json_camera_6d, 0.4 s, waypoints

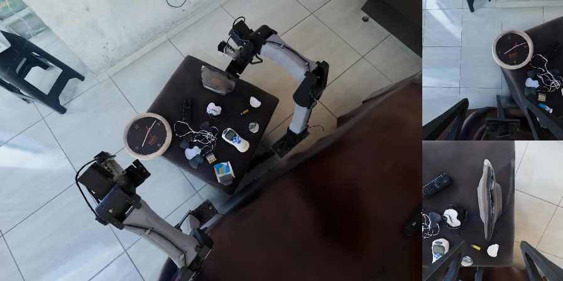R 107 -334 895, -26 10 96, 52 -83 23, 92. L -285 121 657, -29 -10 95, 76 -62 17, 92. Camera 963, 0 -25 -97
{"right": {"position": [0.107, -0.334, 0.895], "rotation": [-0.816, -0.554, -0.165, 0.515, -0.827, 0.226], "gripper": 0.092}, "left": {"position": [-0.285, 0.121, 0.657], "rotation": [-0.576, -0.776, -0.256, 0.765, -0.623, 0.165], "gripper": 0.092}}

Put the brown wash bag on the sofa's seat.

{"right": {"position": [0.077, -0.340, 0.904], "rotation": [-0.845, -0.495, -0.200, 0.451, -0.862, 0.231], "gripper": 0.092}, "left": {"position": [-0.285, 0.121, 0.657], "rotation": [-0.576, -0.776, -0.256, 0.765, -0.623, 0.165], "gripper": 0.092}}
